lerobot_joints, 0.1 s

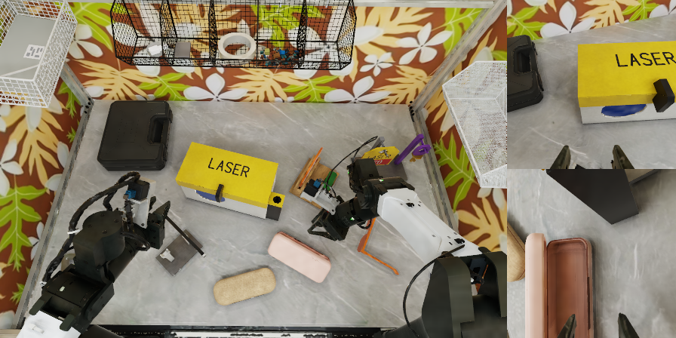R joints 7 101 63 -53 -36 -45, 287 -168 76, -7 59 -80, 77 -48 -42, 34. L joints -21 51 36 -14 -3 -1, 297 199 208, 83 -27 -49, -31 -95 0, 32. Camera 66 -2 834, 46 -1 -89, 1 -100 1
{"right_j1.pos": 6.6, "right_j2.pos": 100.6, "right_j3.pos": 63.4, "right_j4.pos": -52.5, "right_j5.pos": -36.4, "right_j6.pos": -44.9, "right_grip.pos": 36, "left_j1.pos": -20.9, "left_j2.pos": 50.6, "left_j3.pos": 35.6, "left_j4.pos": -14.3, "left_j5.pos": -2.6, "left_j6.pos": -1.0, "left_grip.pos": 35}

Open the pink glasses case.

{"right_j1.pos": 5.9, "right_j2.pos": 103.3, "right_j3.pos": 64.3, "right_j4.pos": -57.1, "right_j5.pos": -41.4, "right_j6.pos": -47.9, "right_grip.pos": 29, "left_j1.pos": -20.9, "left_j2.pos": 50.6, "left_j3.pos": 35.6, "left_j4.pos": -14.3, "left_j5.pos": -2.6, "left_j6.pos": -1.0, "left_grip.pos": 34}
